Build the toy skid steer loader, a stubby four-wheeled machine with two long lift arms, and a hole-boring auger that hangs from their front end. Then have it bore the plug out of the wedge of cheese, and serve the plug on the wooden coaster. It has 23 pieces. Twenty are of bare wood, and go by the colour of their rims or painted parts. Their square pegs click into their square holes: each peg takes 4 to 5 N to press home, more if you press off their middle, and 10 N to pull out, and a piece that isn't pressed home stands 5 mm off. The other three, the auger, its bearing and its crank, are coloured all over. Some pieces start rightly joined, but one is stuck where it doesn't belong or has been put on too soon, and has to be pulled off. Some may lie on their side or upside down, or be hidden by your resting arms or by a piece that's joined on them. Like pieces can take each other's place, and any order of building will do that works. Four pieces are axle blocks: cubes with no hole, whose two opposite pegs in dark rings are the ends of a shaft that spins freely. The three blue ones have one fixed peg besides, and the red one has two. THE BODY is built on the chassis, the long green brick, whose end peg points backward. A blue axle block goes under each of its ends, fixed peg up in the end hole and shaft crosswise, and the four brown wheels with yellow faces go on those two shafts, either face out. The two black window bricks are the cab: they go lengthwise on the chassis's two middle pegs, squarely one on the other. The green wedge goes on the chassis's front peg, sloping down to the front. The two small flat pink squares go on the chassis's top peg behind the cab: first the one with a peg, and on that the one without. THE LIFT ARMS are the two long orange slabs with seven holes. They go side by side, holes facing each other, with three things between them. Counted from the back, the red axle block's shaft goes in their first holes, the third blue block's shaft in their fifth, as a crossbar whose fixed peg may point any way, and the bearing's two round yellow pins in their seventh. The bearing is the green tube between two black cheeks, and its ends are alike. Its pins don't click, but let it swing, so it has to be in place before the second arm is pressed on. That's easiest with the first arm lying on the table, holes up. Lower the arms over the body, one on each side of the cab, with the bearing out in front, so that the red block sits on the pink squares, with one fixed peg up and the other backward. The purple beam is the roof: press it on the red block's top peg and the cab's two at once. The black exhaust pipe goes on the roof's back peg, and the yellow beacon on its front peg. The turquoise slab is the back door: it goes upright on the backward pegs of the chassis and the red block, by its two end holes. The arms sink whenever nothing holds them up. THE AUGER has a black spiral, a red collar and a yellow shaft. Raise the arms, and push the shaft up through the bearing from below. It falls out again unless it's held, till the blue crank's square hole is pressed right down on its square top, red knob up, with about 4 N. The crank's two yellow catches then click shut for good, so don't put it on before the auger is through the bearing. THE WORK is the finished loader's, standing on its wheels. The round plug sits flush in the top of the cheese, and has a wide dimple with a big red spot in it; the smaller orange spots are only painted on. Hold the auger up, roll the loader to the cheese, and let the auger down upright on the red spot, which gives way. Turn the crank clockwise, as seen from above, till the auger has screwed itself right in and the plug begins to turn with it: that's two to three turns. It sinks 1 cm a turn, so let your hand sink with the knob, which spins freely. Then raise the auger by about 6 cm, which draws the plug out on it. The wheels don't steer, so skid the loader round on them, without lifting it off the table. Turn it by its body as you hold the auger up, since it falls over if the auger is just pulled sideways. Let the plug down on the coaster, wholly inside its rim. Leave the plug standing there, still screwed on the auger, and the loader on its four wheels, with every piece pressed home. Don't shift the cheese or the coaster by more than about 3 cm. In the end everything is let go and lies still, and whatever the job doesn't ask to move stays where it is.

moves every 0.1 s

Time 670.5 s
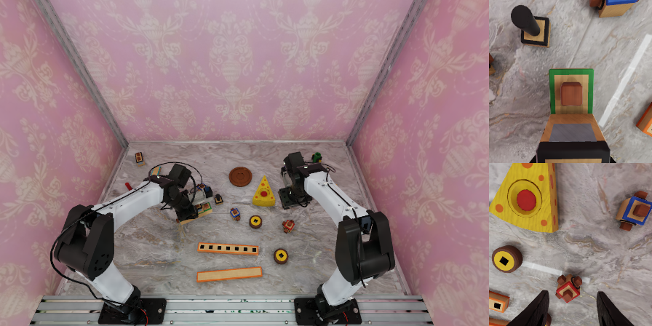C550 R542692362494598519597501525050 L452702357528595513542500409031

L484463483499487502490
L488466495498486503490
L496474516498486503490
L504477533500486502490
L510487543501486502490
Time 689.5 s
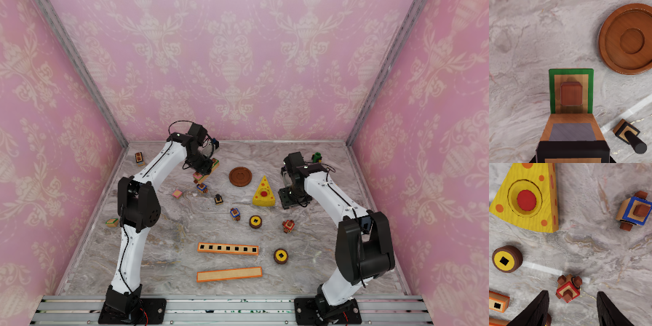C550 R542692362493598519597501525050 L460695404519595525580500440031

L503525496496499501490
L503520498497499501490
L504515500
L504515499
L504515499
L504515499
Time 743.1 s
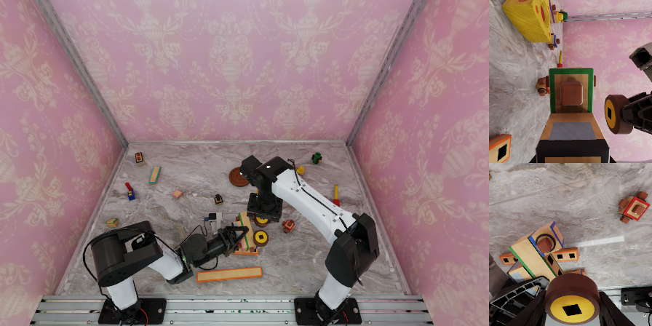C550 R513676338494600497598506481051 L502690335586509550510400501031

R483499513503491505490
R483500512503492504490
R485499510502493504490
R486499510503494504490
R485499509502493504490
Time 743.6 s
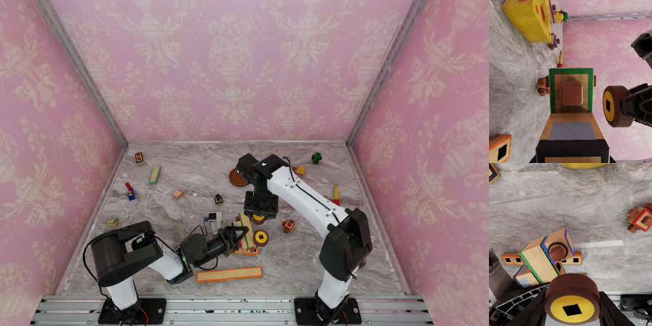C550 R511678341493600497599507488051 L502690335586509550510400501031

R486499509502494504490
R486499508502495504490
R488498507502496504490
R489497505502496504490
R490497505503497504490
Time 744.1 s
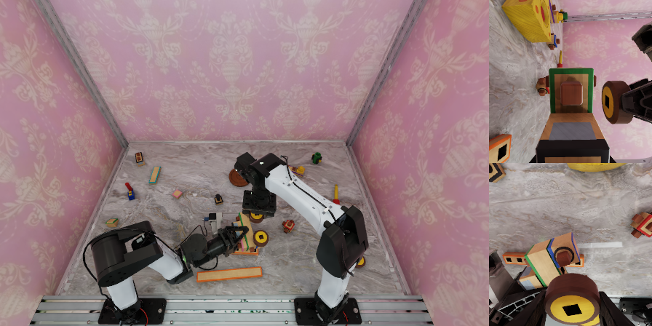C550 R509678342492600497599507491051 L502690335586509550510400501031

R491497504502497503490
R491497504502498503490
R491497504502498503490
R492498503502498503490
R494499502
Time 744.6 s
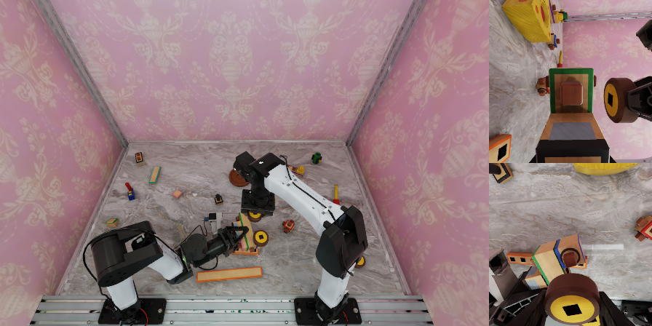C550 R508678343490600498599509493051 L502690335586509550510400501031

R497499502
hold
hold
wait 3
R502501507
R503501512500499500490
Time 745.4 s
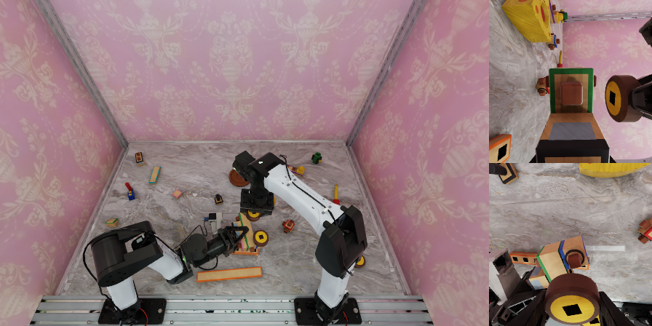C550 R507677344489599499599511495051 L502690335586509550510400501031

R504501515
R505501514499498499490
R506501510
R505503505
R505506500
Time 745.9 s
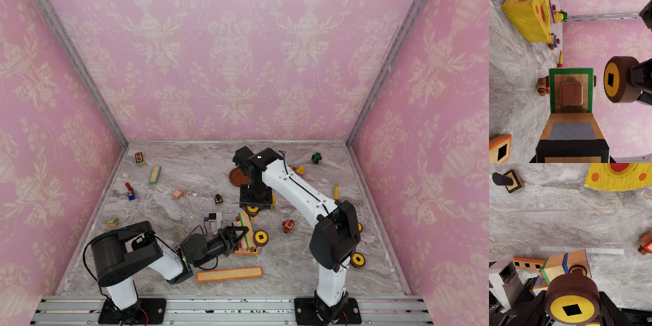C550 R506678349489599499599511498051 L502690335586509550510400501031

R505508499
R505511499499501499490
R505512499
R505510498
R504506499
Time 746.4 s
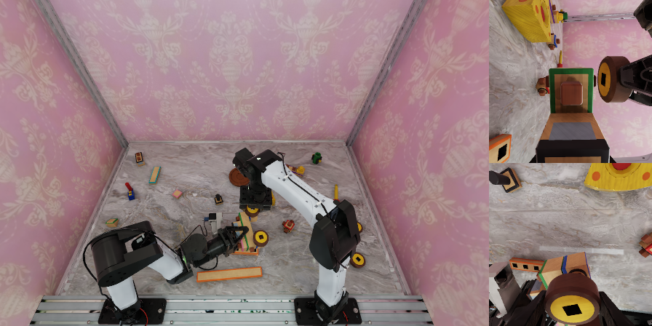C550 R506680349489599499599511498051 L502690335586509550510400501031

R505504499
R505505498
R506505497
R506504497
R505503498
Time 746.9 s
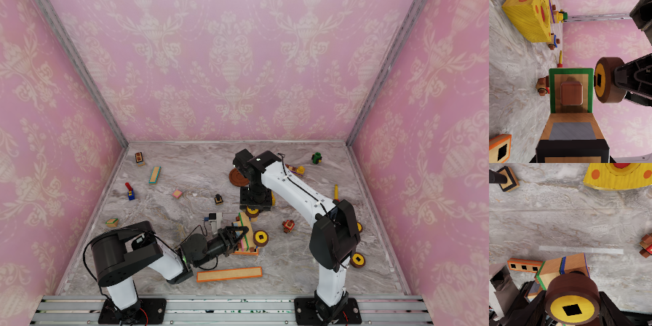C550 R506681349490599498599510498051 L502690335586509550510400501031

R504500499
R503499500
R502499499
R501498500
R500498499
R500497500
R500497500
R500497500
R500497500
R500497500
R500498500
R500498500
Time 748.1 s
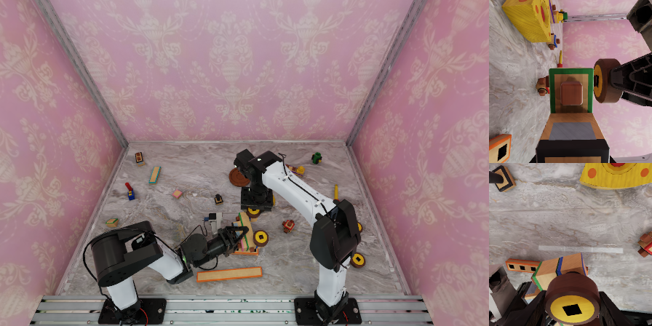C550 R507681349490599498599510497051 L502690335586509550510400501031

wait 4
R500501500
R501503500
R500503500
R500504500
R500506500
R499508500
R499507500
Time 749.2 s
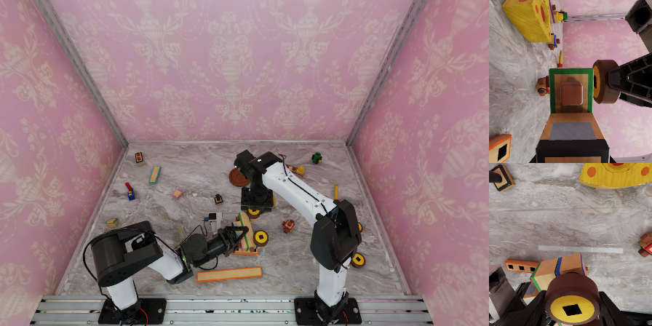C550 R507682348490599498599510497051 L502690335586509550510400501031

R499505500
R499504500
R499504500
R499504500
R499504500
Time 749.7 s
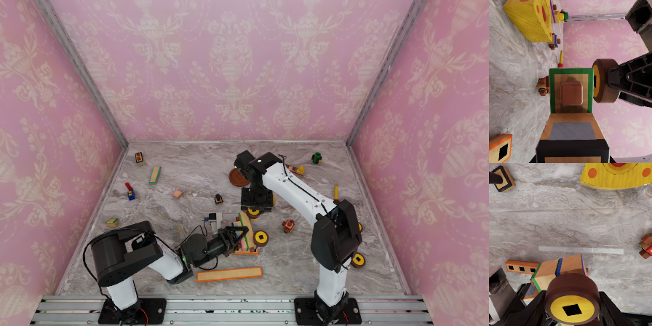C550 R507683349489599499599510497051 L502690335586509550510401501031

R500503500
R500502499
hold
hold
hold
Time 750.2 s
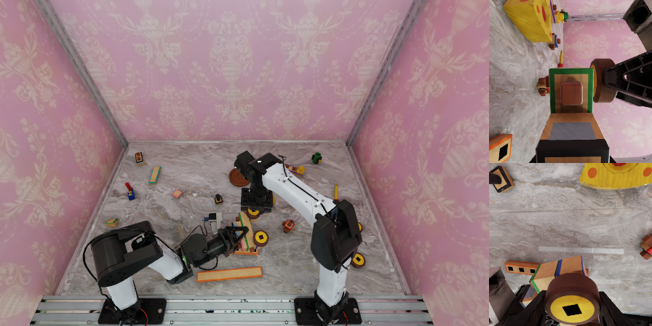C550 R507683349489599499599510497051 L502690335586509550510401501031

hold
R500503500499500500508 L501496500501500499508
R500506499 L501493501501500498500
R500509499499500499500 L501490501502500497500
R499510499 L501487502503500496500
R500509499498500498500 L502484501504500495500
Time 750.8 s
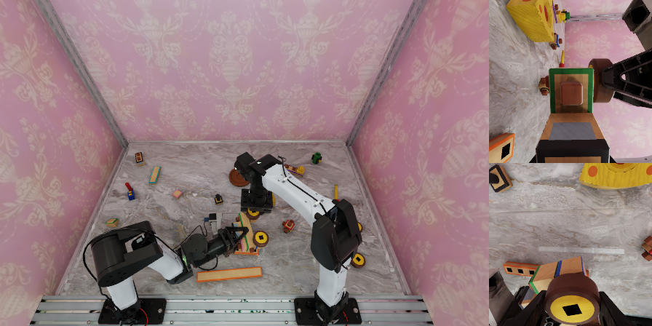C550 R507685349489599498599511496051 L502690335586510550511401502031

R500508499 L502483501504500495500
R500507499 L502483501504500494500
R500507499 L502483502504500494500
R500507499 L502483501504500494500
R500507499 L502483501504500494500
R500507499 L502483501504500494500
R500507499 L502483502504500495500
R500506499 L502483501504500495500
R500506499 L502484501504500495500
R500505499 L502484501504500495500
R501504499 L502484502504500495500
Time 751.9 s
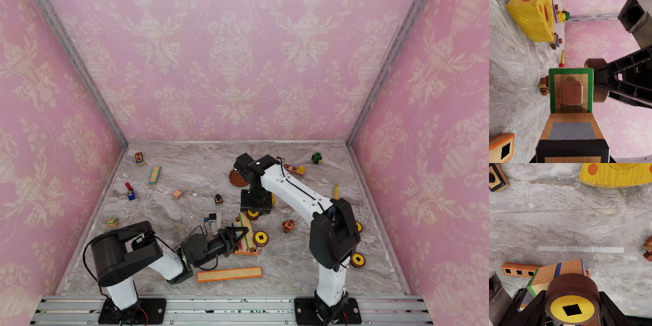C550 R507686349490599497599510496051 L502690335586510550511401502031

R501502500 L502484501504500495500
L502484501504500495500
L502484501504500495500
L502484502504500495500
L502484502504500495500
L502484501504500495500
L502484501504500495500
L502484501504500495500
R500500500500500500509 L501492501502500497490
L500500500500500500490
R500499500500500500524
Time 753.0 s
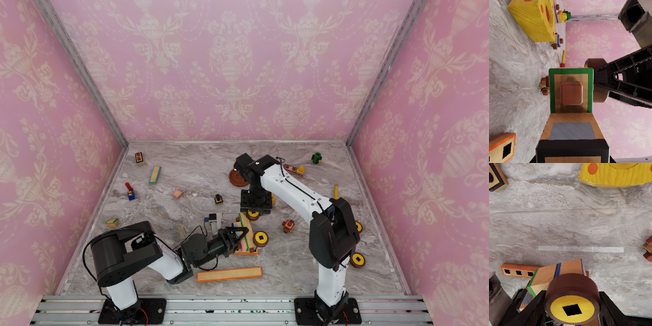C550 R507687349491600497600509496057 L502690335586510551511401502031

R500499500500500500523
R499498500500500501513 L500503499
R497498498 L500503498
R497498498 L500503499
R497498498 L500503498
R497498498 L500502499
R497498498 L500503499
R497498498 L500502499
R497498498 L500502499
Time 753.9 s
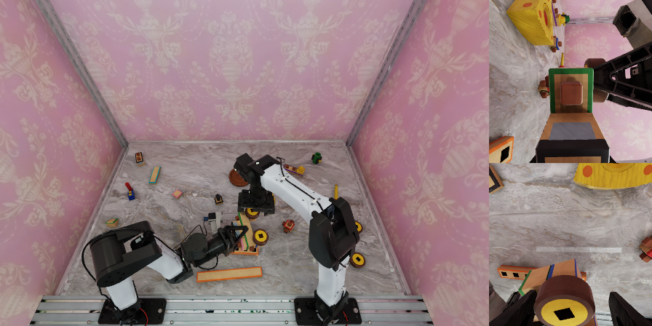C550 R508687349492600497600508496074 L502690336585510552511401501031

R499491499 L500502498
R500483499 L500502499
R501476501 L496501496507501504490
R503471503 L492501495514501509490
R505468504 L488505493518501515490
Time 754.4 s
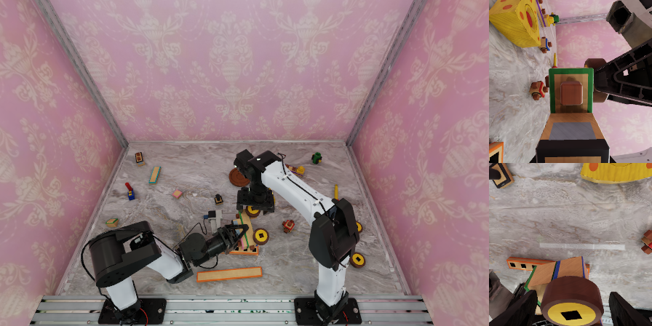C550 R506681348489599495599511496074 L502685336586504551510401491031

R507467505502500498500 L484509491520501518490
R514471503508495498500 L482513489521501521490
R521475501515491497500 L482518489521500522490
R528480497520487497500 L482520489521500523490
R534479497524485497500 L482517490522500523490
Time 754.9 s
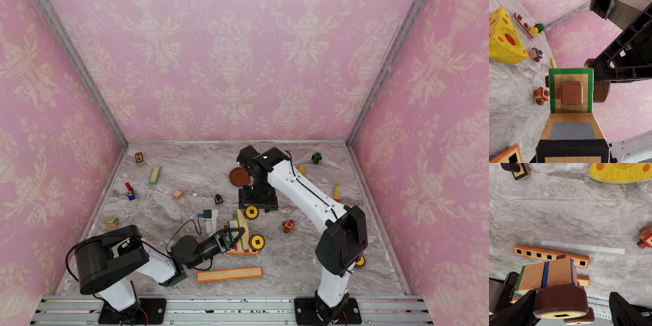C550 R508673344484599499598516506075 L499682332587501549523411461031

R536481499527484497500 L481515491522499522490
R540486500527485494500 L479517494522497523490
R546492502527487491500 L477520496522496523490
R553495504528488488500 L474520498521494522490
R560498502528489486500 L472517501522492521490
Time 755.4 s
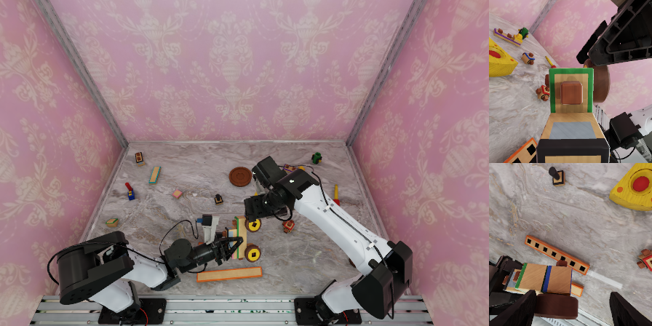C550 R512668340468592522592524532076 L496681325591503541533434432031

R564500500527490484500 L472512504522491519490
R555501493524488486500 L474505508523490517490
R538493496525485492500 L476515504521492520490
R535491509520489495500 L478533498518494526490
R537494518515494496500 L480542496516495529490
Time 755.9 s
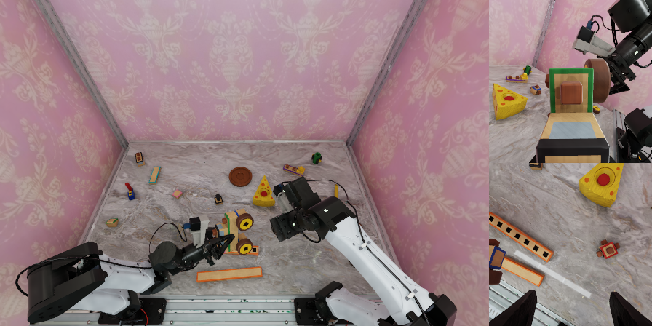C550 R532673333476591534588506547076 L490669325588490546540466415031

R538500522508497495500 L481544496516495530490
R537505519504497495500 L481546496515495531490
R536505516503496495500 L484550498514495532490
R537507514501496495500 L487552499514495533490
R538509511500495494500 L495558503513496534490
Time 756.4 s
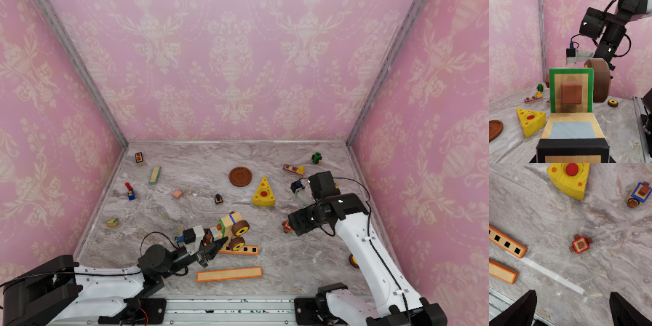C550 R547677338479593531589504546076 L486665322588486545546502411031

R539510510499495494500 L501562506513496534490
R539510509499495494500 L505564509513496533490
R540510509499496494500 L507559510514496531490
R540511509499496493500 L507546510517497527490
R540511509498496493500 L508534510519498524490
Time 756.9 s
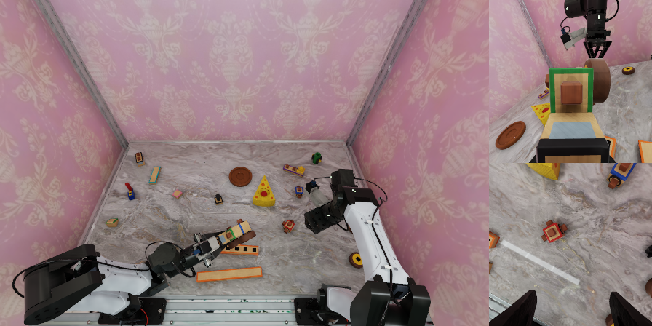C550 R561684340482596524589505546076 L489675325589498546543538418031

R541511509498496493500 L509529510520498522490
R542510510498496493500 L509531510519499523490
R543507511499496492500 L509535509519499524490
R544505514500496491500 L509538509518499524490
R546504515501496490500 L509539508518499524490
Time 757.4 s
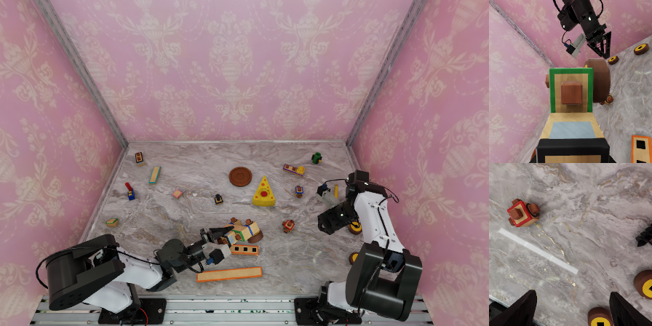C550 R574692341483598514588509547076 L494676328589496546536569437031

R548506515500497489500 L509539508518499525490
R550507513499497488500 L508538508518499524490
R551508513498497488500 L508537508518499524490
R551509512498498488500 L508540508517499525490
R552509511497498488500 L508541508517499525490
